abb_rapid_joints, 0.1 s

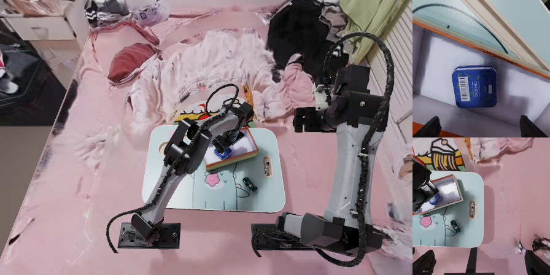R joints -13 76 97 -85 -6 -12, 269 -274 409, 45 0 -89, 0 -100 0, 93. L joints -39 138 107 -58 -7 -80, 368 -47 82, 8 8 -99, 66 -75 -1, 82. Camera -112 13 995, 49 2 -87, 1 -100 -2
T_ROB_R: MoveAbsJ [-13.4,76.4,97.3,-84.6,-5.9,-11.6], vmax, fine, tool0;
T_ROB_R: g_MoveTo 93.2;
T_ROB_L: MoveAbsJ [-39.4,138.5,107.0,-58.1,-6.7,-80.2], vmax, fine, tool0;
T_ROB_L: g_MoveTo 81.9;

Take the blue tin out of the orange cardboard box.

T_ROB_L: MoveAbsJ [-38.7,141.4,103.0,-51.2,-6.6,-79.5], vmax, fine, tool0;
T_ROB_L: g_MoveTo 81.1;
